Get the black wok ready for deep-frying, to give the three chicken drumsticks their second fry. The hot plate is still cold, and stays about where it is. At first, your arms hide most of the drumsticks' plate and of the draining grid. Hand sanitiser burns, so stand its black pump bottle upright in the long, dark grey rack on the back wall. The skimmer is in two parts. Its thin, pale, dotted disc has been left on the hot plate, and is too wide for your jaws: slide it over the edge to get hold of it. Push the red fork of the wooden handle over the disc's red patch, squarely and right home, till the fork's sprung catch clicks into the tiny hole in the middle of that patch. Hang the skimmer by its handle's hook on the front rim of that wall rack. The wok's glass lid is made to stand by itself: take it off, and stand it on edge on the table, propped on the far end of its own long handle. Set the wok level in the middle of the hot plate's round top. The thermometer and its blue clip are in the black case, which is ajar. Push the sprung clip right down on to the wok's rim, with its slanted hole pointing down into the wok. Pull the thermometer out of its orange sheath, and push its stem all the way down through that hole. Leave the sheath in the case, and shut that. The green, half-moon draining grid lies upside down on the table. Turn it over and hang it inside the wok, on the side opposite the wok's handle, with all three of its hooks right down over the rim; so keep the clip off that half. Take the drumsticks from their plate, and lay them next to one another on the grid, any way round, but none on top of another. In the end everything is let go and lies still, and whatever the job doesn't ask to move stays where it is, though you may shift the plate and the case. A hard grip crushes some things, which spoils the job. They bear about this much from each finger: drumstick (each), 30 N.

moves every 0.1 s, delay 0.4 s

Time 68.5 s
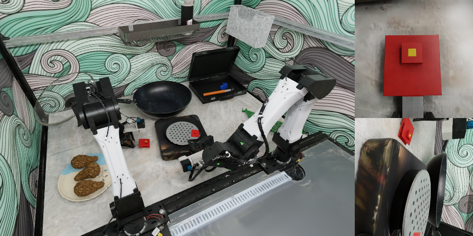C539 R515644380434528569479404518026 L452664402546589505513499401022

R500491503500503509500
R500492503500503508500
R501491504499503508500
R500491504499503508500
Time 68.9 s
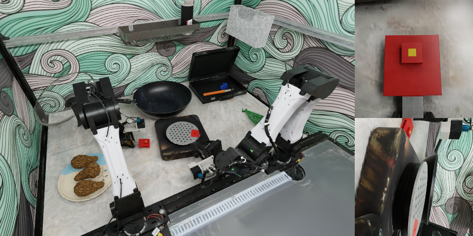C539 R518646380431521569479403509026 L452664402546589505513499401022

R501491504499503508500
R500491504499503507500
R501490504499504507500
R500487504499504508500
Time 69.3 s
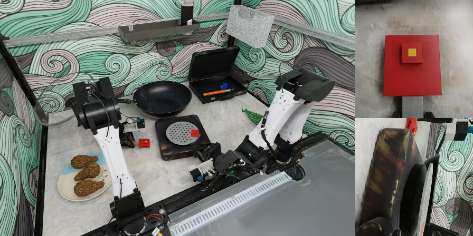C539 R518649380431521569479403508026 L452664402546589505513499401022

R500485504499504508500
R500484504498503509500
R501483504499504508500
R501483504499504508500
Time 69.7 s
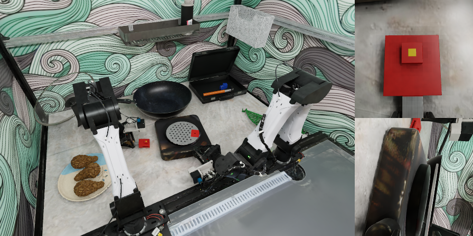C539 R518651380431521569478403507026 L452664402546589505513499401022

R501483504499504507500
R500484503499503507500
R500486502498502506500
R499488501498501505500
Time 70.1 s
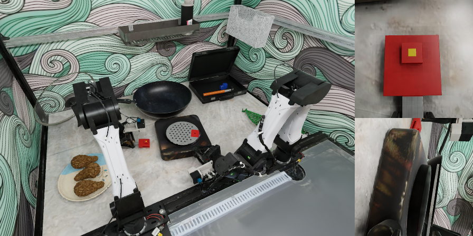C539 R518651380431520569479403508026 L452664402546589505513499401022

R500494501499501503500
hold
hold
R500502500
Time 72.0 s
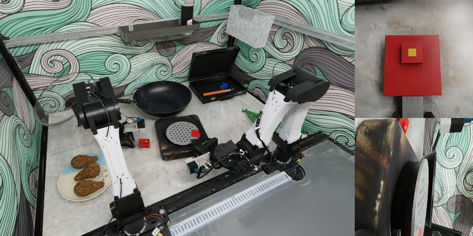C539 R514648388430518569485402511026 L452664402546589505513499401022

R486500500501496499500
R486498498500496500500
R486498498500497501500
R486500500
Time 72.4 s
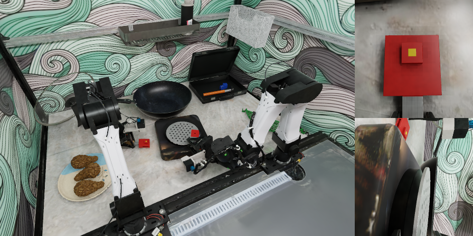C539 R511650390428519567484402510026 L452664402546589505513499401022

R486501502
R486500502
R487499502500498500500
R490498502
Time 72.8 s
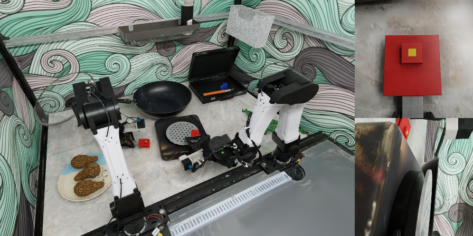C539 R509651392428519567484402510026 L452664402546589505513499401022

R492498502
R494499502
R495498502
R495498503
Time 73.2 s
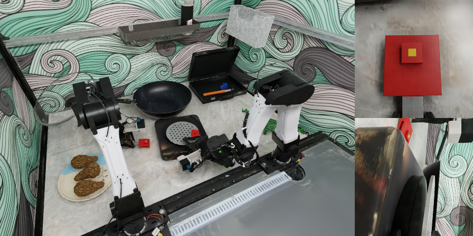C539 R507651392426520565484402511026 L452664402546589505513499401022

R496499503
R498500503
R499500503
R501500503
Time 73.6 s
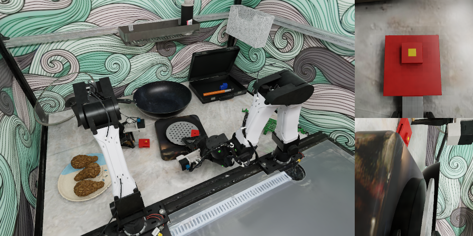C539 R506651392426520564484402511026 L452664402546589505513499401022

R501500503
R501500503
R501500503
R501500503
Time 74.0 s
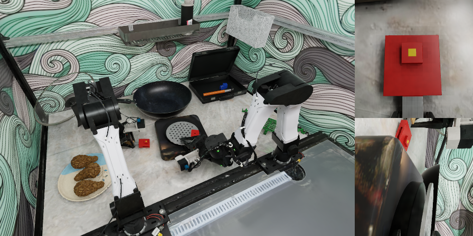C539 R505651392426520564483402510026 L452664402546589505513499401022

R501499503
R501500503
R501500502
R502497503501502500491
R503494504502502499491
R503489504502502500489
R504487504501503500493
R504485505501503500492
R504483505501503500495
R504480505501503501488
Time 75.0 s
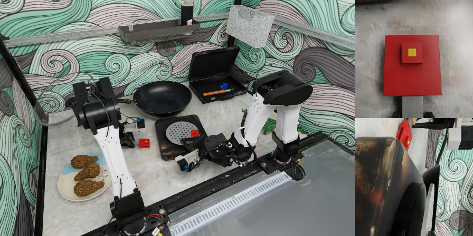C539 R505651392426520564482402510018 L452664402546589505513499401022

R504481504501502501491
R505492500500500498495
R504500491500496497500
R500496485499494500500
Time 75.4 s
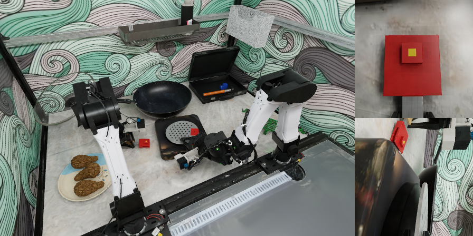C539 R505647392426519565484402510007 L452664402546589505513499401022

R500496485498494501496
R500496485498494501496
R500496485498494501496
R500497487498495501496
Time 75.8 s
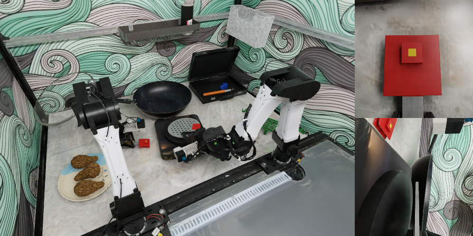C539 R506645397431518570483402509004 L452664402546589505513499401022

R498497488498495502496
R497497491498496503496
R497497495498498503496
R498497497498499502496
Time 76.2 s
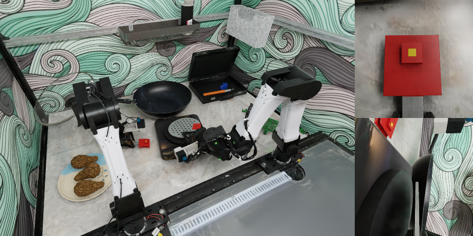C539 R507645396431519569482402508004 L452664402546589505513499401022

R498498497
R498498498
hold
hold
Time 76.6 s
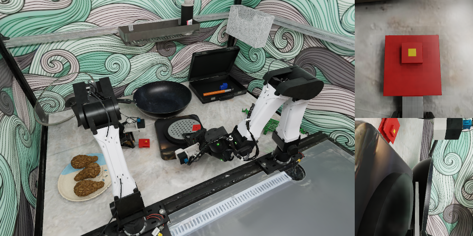C539 R506644394428519567482402509004 L452664402546589505513499401022

hold
hold
hold
hold
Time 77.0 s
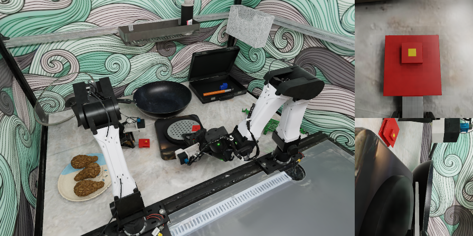C539 R506644393427519566483402510004 L452664402546589505513499401022

R500477504498501503496 L504476498498498497490
R500456507496502505496 L509452497496496495490
R501451515490505511496 L517445504496489490490
R500459521486507516496 L525447511497483486490
R503480529484509515496 L534460510494480481490
R505493531484509513496 L539470509491478478490
R504489531483509515496 L538472512492478478490
R503481530482508519496 L536469515494478479490
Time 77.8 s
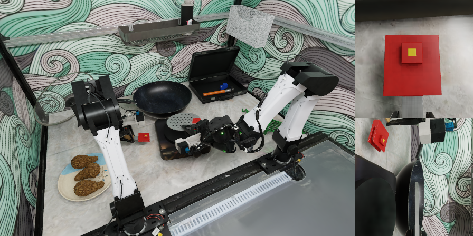C539 R505628395427514567498402519004 L454651403550586507520497402022

R502476529482508520496 L535468515496479480490
R500475528482508521496 L534469517496479480490
R500475527482508521496 L534471518497479481490
R500477528482508521496 L533471520497480481490
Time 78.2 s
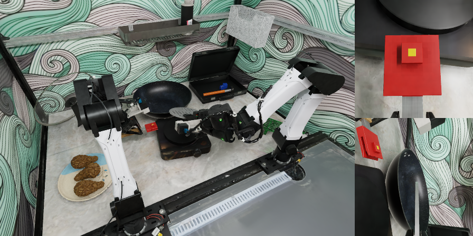C539 R507626405433516572513407533004 L464643406563577511537483409022

R501478528482508520496 L532471519497480481490
R501477529481508520496 L531470520498480480490
R501476528481508521496 L530470520498479480490
R501476528482508521496 L530469521498479481490
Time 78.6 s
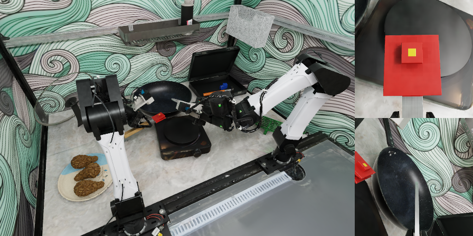C539 R508619413437515576535418546004 L474636409572567520550471418022

R502478528482508521496 L530466523498479481490
R502479528482508520496 L530464524499479480490
R502477528482509521496 L528463525500478480490
R502476527482509521496 L526463527501478480490
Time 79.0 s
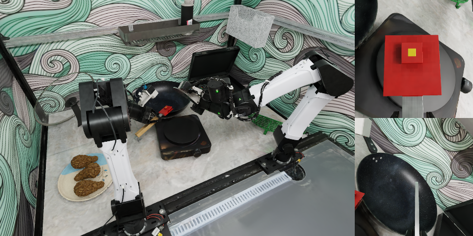C539 R508612421442517580555436554004 L483630411577556530559456432022

R502476528482508521496 L525460529502477481490
R502478528482508521496 L523459531502475482490
R503479529481508520496 L522457531503474482490
R501480528481508520496 L521456531503473481490
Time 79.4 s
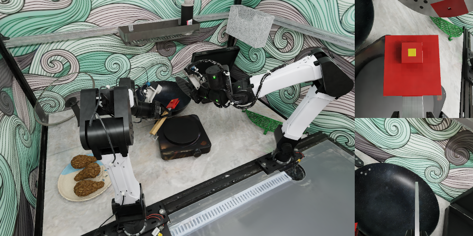C539 R508605430447520583572458556004 L492623413579546541562440449022

R500483528481508520496 L520456530503472480490
R499487528481508519496 L520456528502472480490
R499492529480508518496 L519456526502472479490
R499492529480508517496 L518455525503471479490
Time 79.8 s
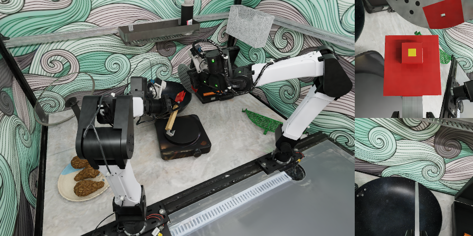C539 R509595438451523584584484553004 L501617416576538553560428466022

R499488528484507516496 L514456524504473480490
R498488525488506514496 L510459522505475483490
R497490521491505511496 L505460521506478485490
R496495516493503507496 L502460520508482487490
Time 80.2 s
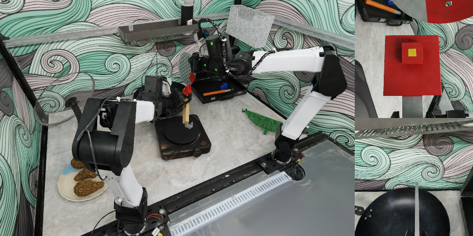C539 R509588446454527585589507545004 L509613419570533564554418483022

R495500511495502504496 L501457522511486489490
R496504508497500502496 L502455524512489491490
R496505506 L503455524513491492490
R496504506 L505460522513493493490
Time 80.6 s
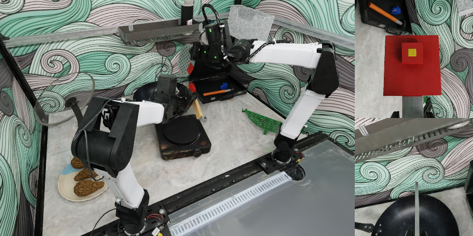C539 R509581452457530585589525537004 L514611421561531573547412499022

R496504506 L505468520511494494490
R496504506 L505471520510494494490
R496503506 L505469520511494494490
R497500504 L504468519511494494490
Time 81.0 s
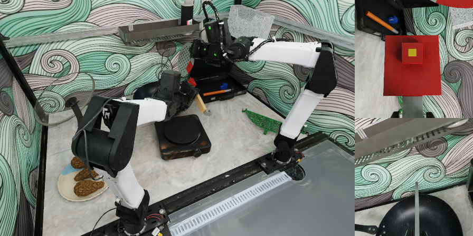C539 R509580453456531584589529535004 L515606423557528577542409501022

R498496502 L502469516511495495490
R499494501 L501471515511495495490
R499494500 L501472514511496496490
R500496500 L501473513511496496490
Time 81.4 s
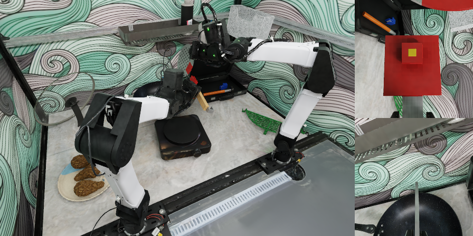C539 R508583454457533584589528535004 L517605425556527578541409502022

R500497500 L501473513511496496490
R500498500 L501474512510497496490
L501478509509498496490
L500482506508499497490
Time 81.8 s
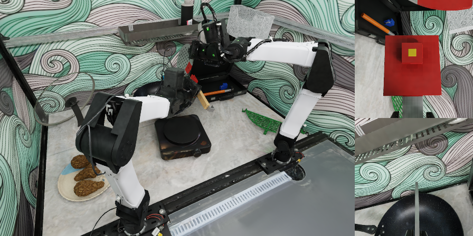C539 R508582454456532584589529535004 L517604426556526579540408502022

L500488503505499498490
L500493501503500499490
L501498500
hold
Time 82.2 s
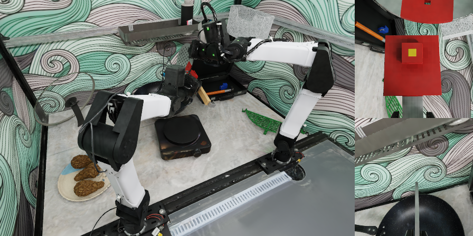C539 R508582455456532584589529535004 L517600428554521581538408498022

hold
hold
L500502499
L500502499
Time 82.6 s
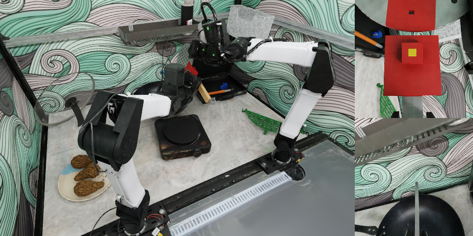C539 R508581455456531584589529535004 L517598429554517583537407495022

L500502500
hold
L500502500
hold
L498504500502501501490
L497507499504501502490
L496509499507502503490
L496511498506502503490
L497509499504502503490
L497505499503501502490
L497502499
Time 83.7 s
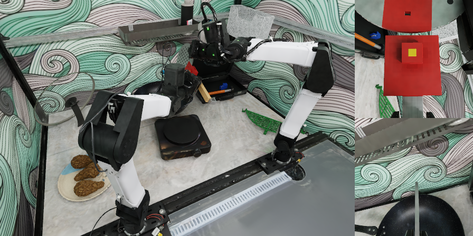C539 R508581455456531584589529535004 L517597429554514583537408492022

L496504499
L496505499
L496505499
L497503500
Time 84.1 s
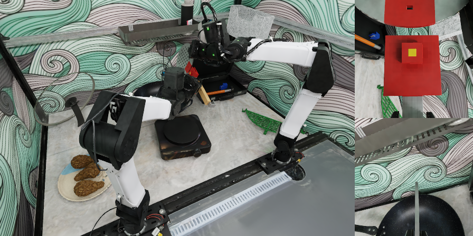C539 R508581455456531584589529535004 L518599429555513582538408489022

hold
hold
hold
hold
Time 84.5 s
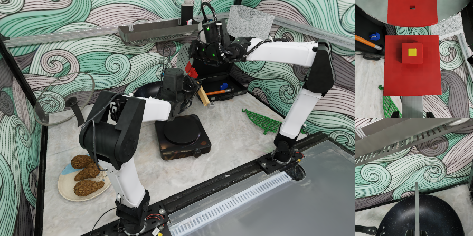C539 R508581455456531584589529535004 L517600429555513582539409488022

hold
L499499502499501499490
L498498504
L498497507
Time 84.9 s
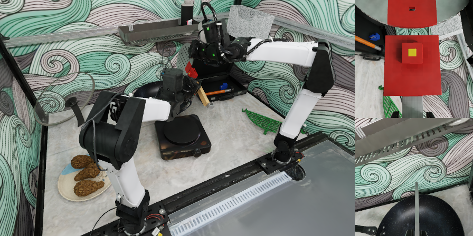C539 R508581455456531584589529535004 L517600429555513582539409488022

L498496509
L499494512
L499491514
L499489515
L499490515
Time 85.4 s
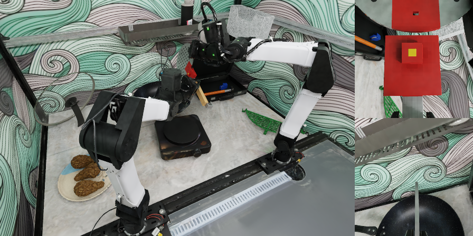C539 R508581455456531584589529535004 L515601430556513582539409488022

L498492515
L497492516
L496492517
R499501499 L494491518
